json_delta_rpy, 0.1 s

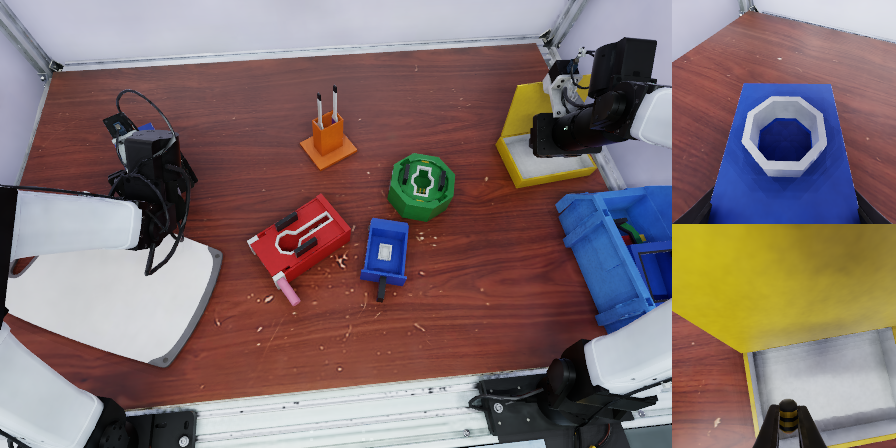R 410 -392 68, 50 -3 -87, -6 -100 0, 11. L 434 299 44, 75 40 -52, 46 -89 0, 72. Camera 10 11 617, 44 -5 -90, -9 -100 0

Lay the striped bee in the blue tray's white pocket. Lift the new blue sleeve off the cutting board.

{"right": {"position": {"x": -0.5, "y": 15.1, "z": 8.6}, "rotation": {"roll": 0.6, "pitch": 0.5, "yaw": -0.5}, "grip": 0.07}, "left": {"position": {"x": 0.3, "y": 0.2, "z": 0.4}, "grip": 0.67}}
